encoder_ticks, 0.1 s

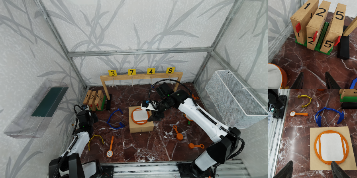R joints 32 96 97 -68 -35 -51, 265 -27 244, -5 64 -76, 100 2 -5, 63. L joints 13 72 31 5 -3 -8, 351 390 108, 78 21 -59, 32 -94 8, 38. Camera -54 50 869, 65 1 -76, -2 -100 -3
2412,3143,3146,1274,1651,1467,63,2200,2872,2405,2104,2017,1962,38

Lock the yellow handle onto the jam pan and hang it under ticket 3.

2402,3093,3090,1325,1711,1629,64,2116,2832,2432,1922,1844,1754,37
